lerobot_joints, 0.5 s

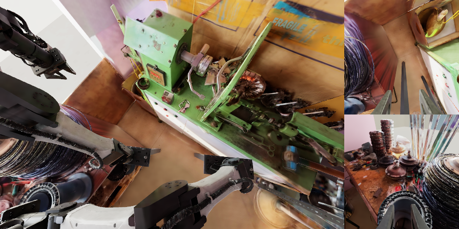R joints 106 142 123 5 0 0, -200 457 315, -27 93 -23, 96 28 0, 24. L joints 40 112 110 -80 0 0, 308 485 284, 11 8 -99, 64 -77 0, 39. Camera 57 -2 666, 28 8 -96, 10 -99 -5
{"right_j1.pos": 106.1, "right_j2.pos": 142.1, "right_j3.pos": 123.4, "right_j4.pos": 5.3, "right_j5.pos": 0.0, "right_j6.pos": 0.1, "right_grip.pos": 25, "left_j1.pos": 39.8, "left_j2.pos": 112.5, "left_j3.pos": 110.1, "left_j4.pos": -80.1, "left_j5.pos": 0.2, "left_j6.pos": 0.3, "left_grip.pos": 41}

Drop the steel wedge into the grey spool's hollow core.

{"right_j1.pos": 106.0, "right_j2.pos": 138.9, "right_j3.pos": 122.1, "right_j4.pos": 5.2, "right_j5.pos": 0.3, "right_j6.pos": 0.4, "right_grip.pos": 26, "left_j1.pos": 39.8, "left_j2.pos": 112.5, "left_j3.pos": 110.1, "left_j4.pos": -80.1, "left_j5.pos": 0.2, "left_j6.pos": 0.3, "left_grip.pos": 41}
